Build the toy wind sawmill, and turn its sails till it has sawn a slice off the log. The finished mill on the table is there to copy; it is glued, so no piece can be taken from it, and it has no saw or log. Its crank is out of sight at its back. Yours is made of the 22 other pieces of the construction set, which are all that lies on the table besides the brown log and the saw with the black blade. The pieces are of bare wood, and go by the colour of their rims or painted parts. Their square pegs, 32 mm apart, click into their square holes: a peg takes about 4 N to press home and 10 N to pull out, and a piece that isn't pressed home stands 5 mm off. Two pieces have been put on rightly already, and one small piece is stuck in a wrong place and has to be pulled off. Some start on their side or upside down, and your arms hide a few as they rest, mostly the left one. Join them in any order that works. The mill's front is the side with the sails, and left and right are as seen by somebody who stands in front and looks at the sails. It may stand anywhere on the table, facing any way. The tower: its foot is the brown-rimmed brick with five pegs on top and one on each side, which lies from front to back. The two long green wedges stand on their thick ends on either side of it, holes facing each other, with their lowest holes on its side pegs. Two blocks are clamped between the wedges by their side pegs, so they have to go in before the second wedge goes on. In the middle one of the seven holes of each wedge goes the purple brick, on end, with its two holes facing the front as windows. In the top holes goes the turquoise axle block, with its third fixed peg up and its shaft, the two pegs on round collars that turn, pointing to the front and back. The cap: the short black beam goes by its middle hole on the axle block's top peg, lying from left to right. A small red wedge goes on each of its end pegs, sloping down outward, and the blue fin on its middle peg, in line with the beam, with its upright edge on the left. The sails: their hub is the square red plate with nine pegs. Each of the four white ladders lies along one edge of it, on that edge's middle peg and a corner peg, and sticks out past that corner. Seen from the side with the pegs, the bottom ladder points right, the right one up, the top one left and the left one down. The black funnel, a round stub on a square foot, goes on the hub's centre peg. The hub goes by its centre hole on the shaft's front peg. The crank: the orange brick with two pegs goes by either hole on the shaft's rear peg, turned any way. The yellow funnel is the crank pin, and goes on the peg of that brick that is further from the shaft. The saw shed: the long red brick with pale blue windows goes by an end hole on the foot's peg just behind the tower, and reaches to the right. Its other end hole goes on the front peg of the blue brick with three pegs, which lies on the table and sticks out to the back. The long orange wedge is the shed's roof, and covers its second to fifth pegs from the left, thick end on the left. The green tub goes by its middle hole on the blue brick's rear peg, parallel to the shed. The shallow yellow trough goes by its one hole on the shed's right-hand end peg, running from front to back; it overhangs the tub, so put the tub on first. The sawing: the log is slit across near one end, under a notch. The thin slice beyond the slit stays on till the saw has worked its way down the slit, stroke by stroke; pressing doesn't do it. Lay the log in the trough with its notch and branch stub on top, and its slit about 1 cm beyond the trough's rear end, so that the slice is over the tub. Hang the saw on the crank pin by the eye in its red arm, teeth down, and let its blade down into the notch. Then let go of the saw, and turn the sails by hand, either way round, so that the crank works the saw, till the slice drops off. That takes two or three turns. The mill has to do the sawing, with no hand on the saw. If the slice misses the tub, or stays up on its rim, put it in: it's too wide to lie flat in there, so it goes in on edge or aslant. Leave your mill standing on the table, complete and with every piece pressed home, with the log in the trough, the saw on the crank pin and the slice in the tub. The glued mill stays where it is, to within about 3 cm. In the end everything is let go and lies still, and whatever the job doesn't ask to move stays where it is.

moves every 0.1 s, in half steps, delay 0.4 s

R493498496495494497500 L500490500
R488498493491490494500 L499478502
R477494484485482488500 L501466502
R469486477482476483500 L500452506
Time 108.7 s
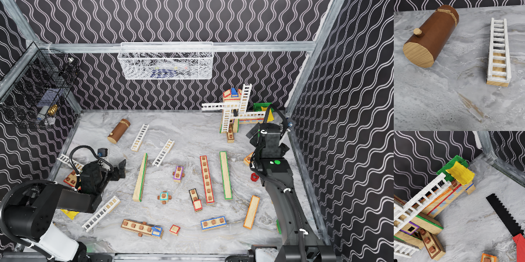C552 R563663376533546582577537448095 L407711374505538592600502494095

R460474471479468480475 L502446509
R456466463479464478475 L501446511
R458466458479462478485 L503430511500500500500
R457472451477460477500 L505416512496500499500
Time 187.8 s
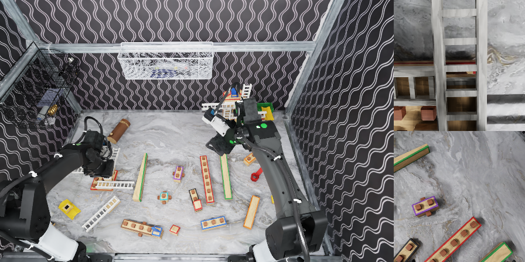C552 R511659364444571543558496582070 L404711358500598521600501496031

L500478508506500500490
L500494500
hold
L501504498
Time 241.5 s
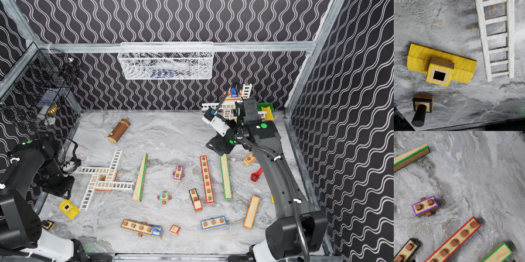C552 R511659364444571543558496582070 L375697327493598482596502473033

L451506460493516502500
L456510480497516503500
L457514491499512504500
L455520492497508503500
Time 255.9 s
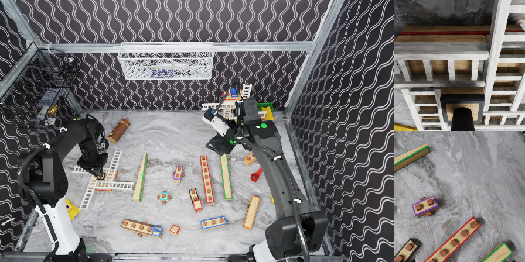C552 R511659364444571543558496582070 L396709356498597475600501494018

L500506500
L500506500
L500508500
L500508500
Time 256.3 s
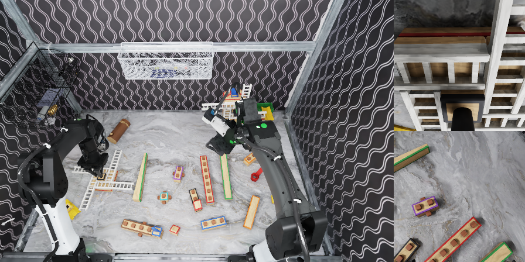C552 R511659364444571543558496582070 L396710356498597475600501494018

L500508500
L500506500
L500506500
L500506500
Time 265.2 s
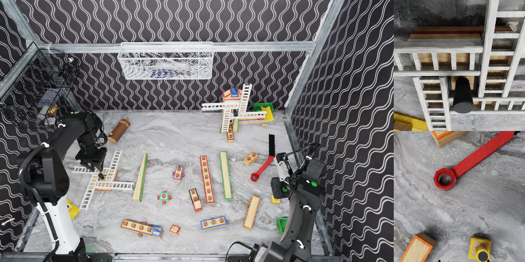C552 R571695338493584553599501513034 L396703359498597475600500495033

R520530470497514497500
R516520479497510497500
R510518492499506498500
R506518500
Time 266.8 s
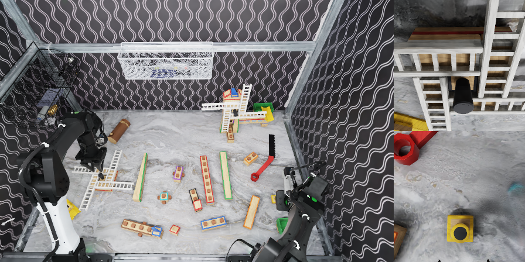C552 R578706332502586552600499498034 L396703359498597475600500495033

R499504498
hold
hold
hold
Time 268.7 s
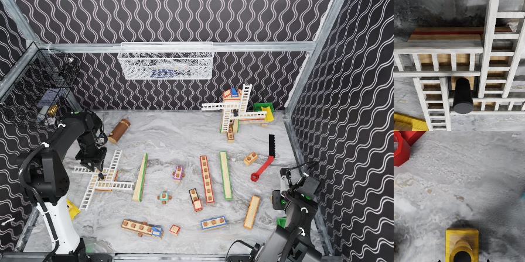C552 R577715335502587550600499497034 L396703359498597475600500495033

R502510509500500500500
R502506507
R503504505
R503500505
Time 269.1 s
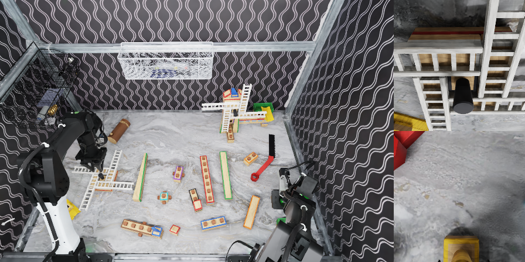C552 R578717337502586550600499497034 L396703359498597475600500495033

hold
hold
R501500502500500500466
R499500502500500500466
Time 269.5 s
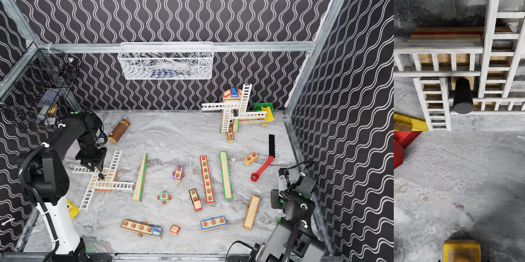C552 R578718337502586550600499497034 L396703359498597475600500495033

R499500502500500500482
R499500502500500500482
R502500501500500500482
hold
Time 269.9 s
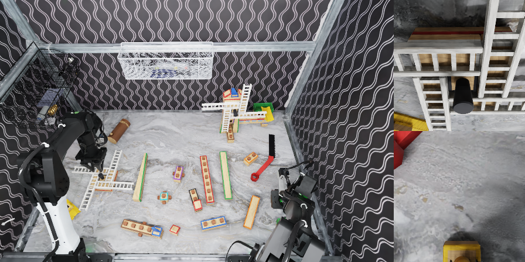C552 R578718338502586550600499497018 L396703359498597475600500495033

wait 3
R502482501
R502464501
R497440520500492500490
R494416540501484498490
R486416558501474498490
R475434564498466499490
R469460556493466502490
R460470556493462504490
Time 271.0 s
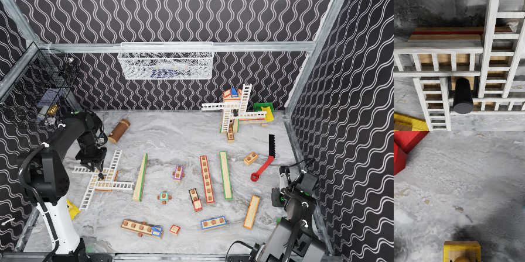C552 R578716338502587549600500497018 L396703359498597475600500495033

R458466563497462503490
R460464564499462502490
R454466564501462502490
R449468565499460502490
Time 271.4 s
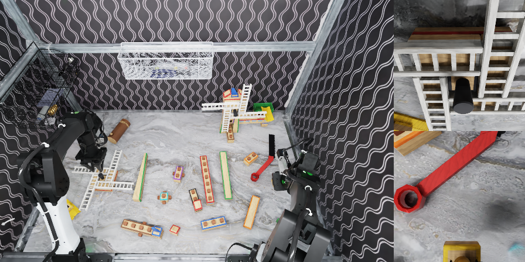C552 R576704351496586550599497512018 L396703359498597475600500495033

R448472563499462504490
R444476564499460504490
R441480559499462504490
R440482552499462504490
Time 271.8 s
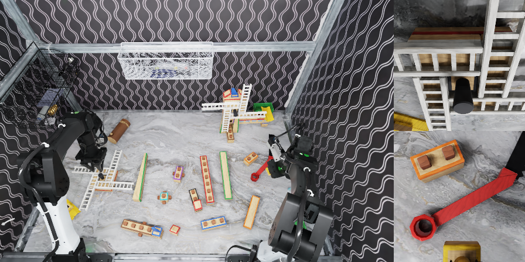C552 R572700362488587548595497530018 L396703359498597475600500495033

R443486543499466504490
R450488532501472504490
R456492524498476506490
R462492519498478506490
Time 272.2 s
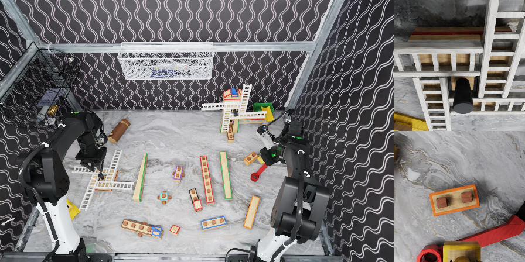C552 R565698374480587545588497547018 L396703359498597475600500495033

R471492515499482504490
R478498504501488504490
R484504500501492504490
R486508498501494504490
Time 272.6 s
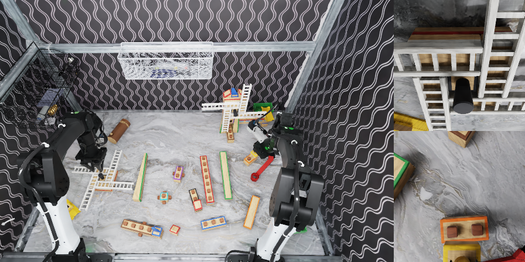C552 R559698380474587542582497557018 L396703359498597475600500495033

R486514496499494504490
R485520496498494506490
R485522494498494506490
R487518494498494506490
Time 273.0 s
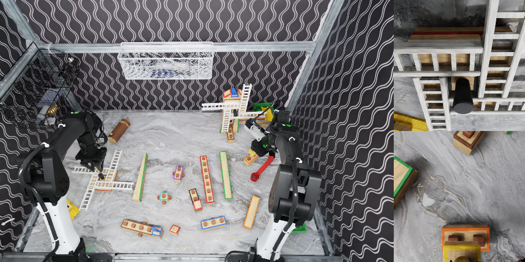C552 R557698382472587541580497560018 L396703359498597475600500495033

R487512494499494504490
R486506496499494504490
R487506494499494504490
R487506494499494504490
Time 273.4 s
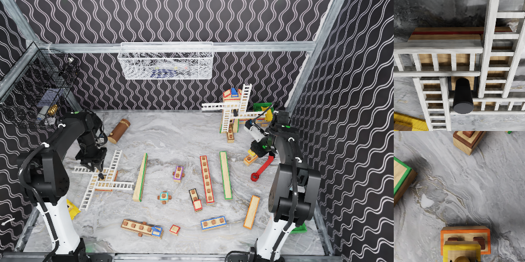C552 R557700382472587541580497560018 L396703359498597475600500495033

R487506494499494504490
R489506495499494504490
R491504495
R495502497
hold
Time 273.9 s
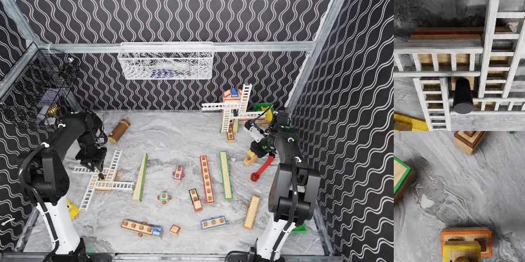C552 R557700382472587541579497561018 L396703359498597475600500495033

hold
hold
hold
R502506499
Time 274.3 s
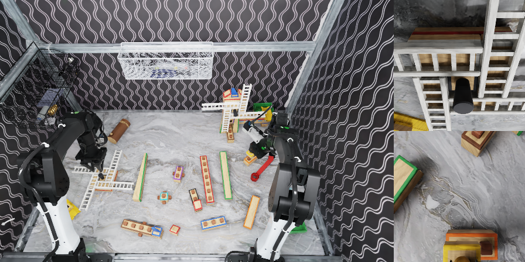C552 R555701381470586540578498563018 L396703359498597475600500495033

R502512499
R504516499
R506516500
R506514502
R505510503
R507508506
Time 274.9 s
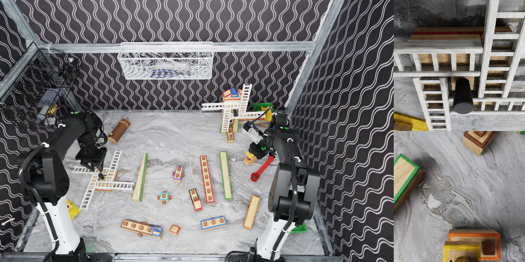C552 R555702381469587539578499563018 L396703359498597475600500495033

R507506506
R507504506
R507502504
R507498504
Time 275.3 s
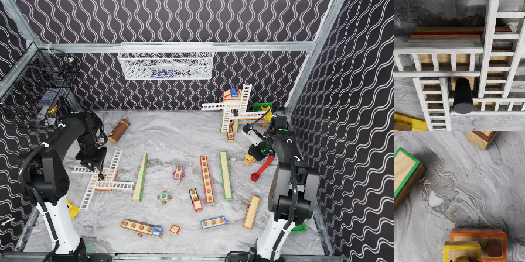C552 R555704380469587538577500563018 L396703359498597475600500495033

R507498504
R505498503
R505498503
R503500503
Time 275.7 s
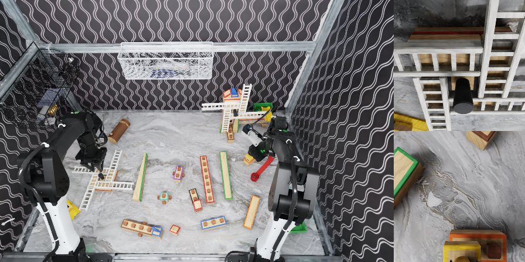C552 R555705380469587539577499563018 L396703359498597475600500495033

hold
hold
hold
hold
R502502501
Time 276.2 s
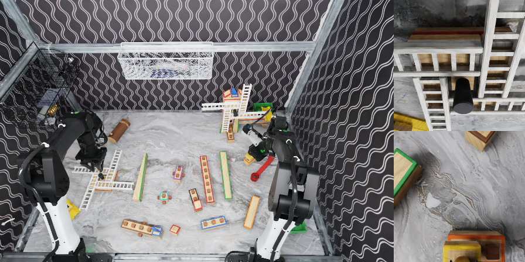C552 R555705381469586540577499563018 L396703359498597475600500495033

R502504501
R502506499502502501490
R502504499
R502504499
R503498503
R503498503
hold
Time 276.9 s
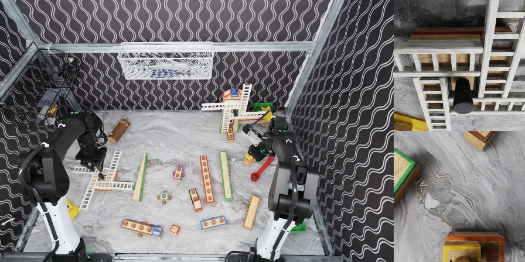C552 R555706381469586540577499563018 L396703359498597475600500495033

R502500499
R502500501
R502502501
hold
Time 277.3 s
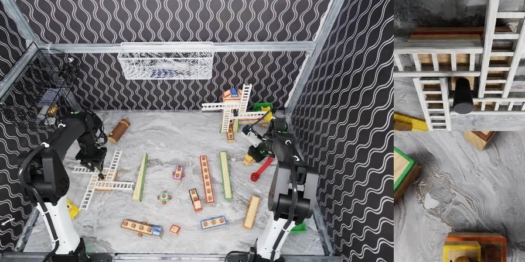C552 R555707381469586540577498563018 L396703359498597475600500495033

R502504499
R502504499
R502504499
R502504501
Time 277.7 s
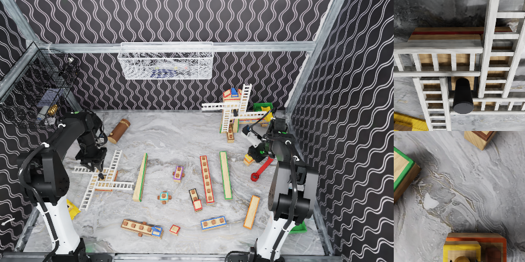C552 R555707381469586540577498563018 L396703359498597475600500495033

R502506501
R502508501
R502508501
R502506501
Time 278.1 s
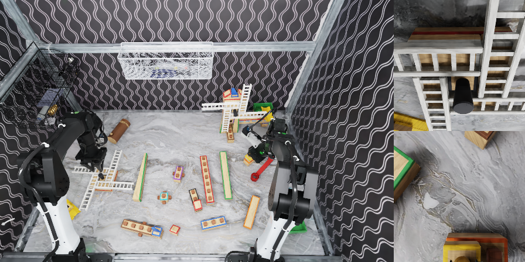C552 R555708381469586541577498563018 L396703359498597475600500495033

R502506501
R502504501
R502504501
R502504499
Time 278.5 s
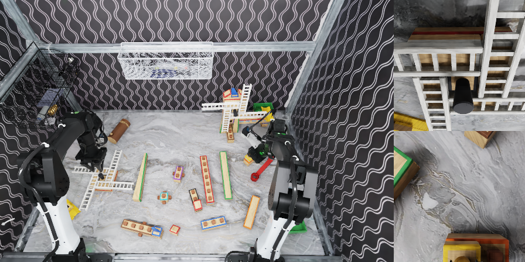C552 R555709381469586540577498563018 L396703359498597475600500495033

R502504499
R502504499
R502504499
R502504499
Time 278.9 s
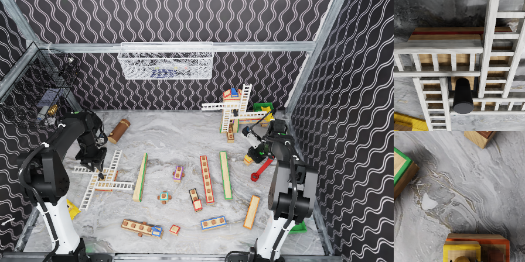C552 R555709381469586541577498564018 L396703359498597475600500495033

R502504499
R502504499
R502504499
R502504499
R502504499
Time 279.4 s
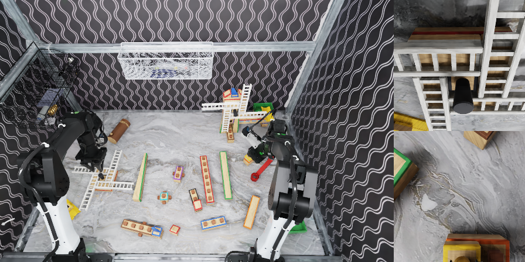C552 R555709381469586541577498563018 L396703359498597475600500495033

R502504499
R502504499
R501502498
R501506496
R502508494496500499490
R502510492
R502512492494500498490
R501514490494500498490
R501516488492500498490
R502518486492500498490
R502518486490500499490
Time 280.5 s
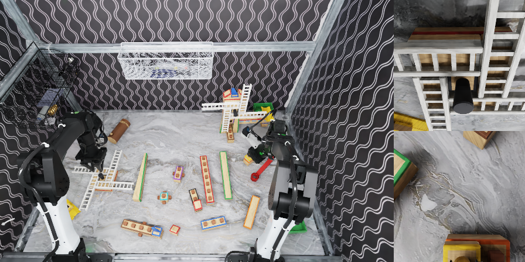C552 R555709381469585541578498563018 L396703359498597475600500495033

R502520484490500499490
R503522482490502499490
R503522482490502497490
R503524480488502497490
R504524478488502497490
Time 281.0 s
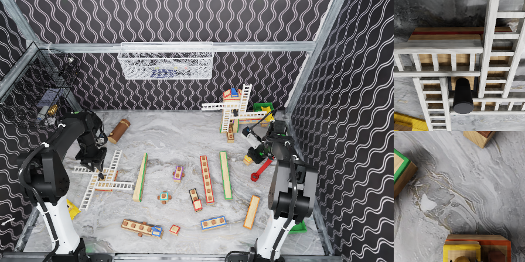C552 R555710381468586541578498563018 L396703359498597475600500495033

R504524478488502497490
R503524480488502497490
R503524480488502497490
R504524478488502497490
R504524478488502497490
R504524478488502497490
R504524478488502497490
R504524478488502497490
R504524478488502497490
R504524478488502497490
R504524478488502497490
R504524478488502497490
R504518485490502497490
R503512488492500498490
R502508494496500499490
R501502498498500499490
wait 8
R502488499 L500480506504500499500
R502474501 L499462510508500500500
R494448500502498499490 L500440516523500500500
R485422500507498498490 L498422522537500502500
R470392502518494496490 L498408522549500503500
R457364507528492495490 L498398524557500503500
R439330504541488494490 L498398524560500501500
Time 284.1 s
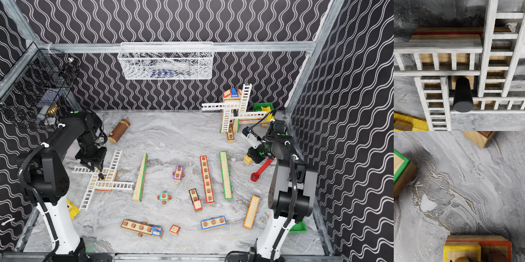C552 R555710381468586540578500563018 L396702360498597476600500495033

R450352509538490496490 L498432522543500501500
R447350504540490496490 L498436524543498501500
R445352496538490498490 L496432522547498502500
R434340484540488498490 L497416520555498502500
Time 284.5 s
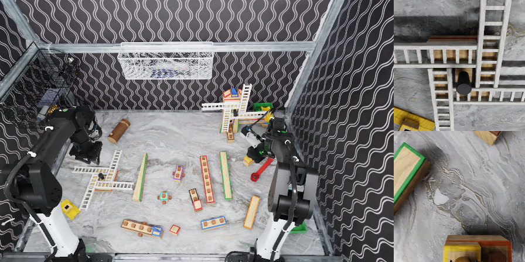C552 R552704379469587538577500564018 L396690361498600496600502495033

R443358489537490500490 L497422520547498502500
R438354483541488501490 L495410519551498501500
R433358474539488502490 L493412519553496502500
R411356462538482504490 L488400507557494503500
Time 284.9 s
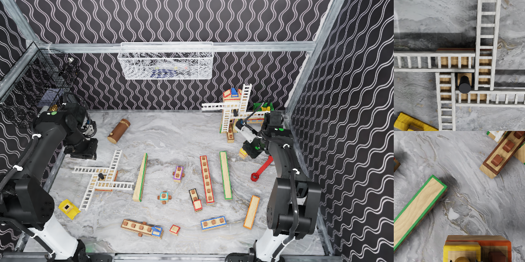C552 R545689377468583546573491567018 L396682362497599513600503495033

R425376470534484505490 L487412509547494502500
R423374469533484507490 L481402507551492501500
R427390470529486508490 L477408502547490502500
R421396464527484507490 L471406492547488502500
